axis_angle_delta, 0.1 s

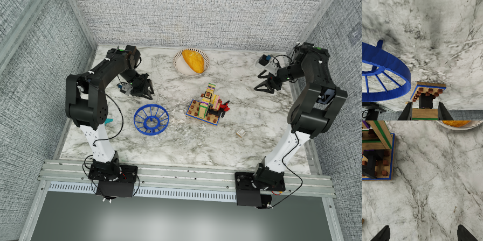R 395 -298 173, 22 62 -75, 94 -34 0, 70. L 337 178 113, -3 -45 -89, 100 -9 1, 27. Camera -173 11 865, 46 3 -89, 6 -100 0

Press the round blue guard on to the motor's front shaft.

right position: 0.0 0.0 0.0; gripper: 7.0
left position: -1.7 0.0 0.3; rotation: 0.00 0.98 0.22 4.9; gripper: 2.6
